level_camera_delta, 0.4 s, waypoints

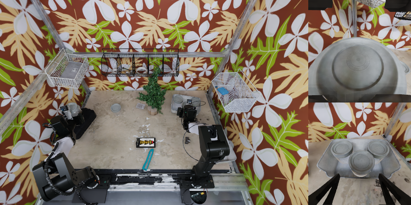R 243 804 584, 17 47 87, 98 0 -19, 89. L -521 706 479, -22 32 92, 97 -1 24, 75. Camera 906, 0 78 63, 100 0 0

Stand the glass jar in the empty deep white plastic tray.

R465467416497441499501 L635524456497561500486
